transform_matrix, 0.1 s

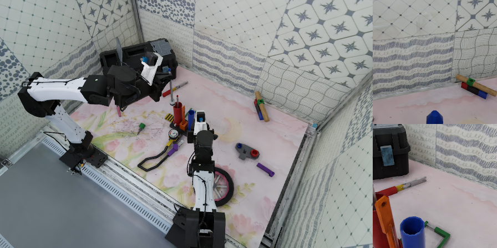R 315 -108 215, 79 58 -20, 59 -81 0, 26. L 288 6 429, 95 -25 -18, -26 -97 0, 7. Camera -131 -339 964, 46 30 -84, 54 -84 0
right matrix: 0.163 0.589 0.792 0.315 0.113 -0.808 0.578 -0.108 0.980 -0.005 -0.199 0.215; gripper: 0.026
left matrix: 0.171 -0.257 0.951 0.288 -0.047 -0.966 -0.253 0.006 0.984 -0.002 -0.177 0.429; gripper: 0.007

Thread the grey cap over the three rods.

right matrix: 0.160 0.769 0.618 0.307 0.188 -0.639 0.746 -0.103 0.969 -0.003 -0.246 0.198; gripper: 0.027
left matrix: 0.182 -0.067 0.981 0.304 -0.023 -0.998 -0.064 -0.011 0.983 -0.010 -0.184 0.410; gripper: 0.000
